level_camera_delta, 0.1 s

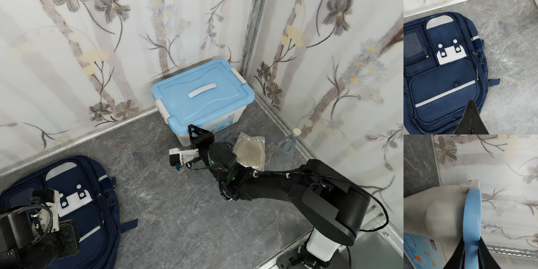R -31 615 372, -50 11 86, -5 -99 10, 18. L -325 578 69, -12 86 50, 97 1 23, 0. Camera 787, 0 87 50, 100 0 0

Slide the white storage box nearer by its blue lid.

R482503439498497499486
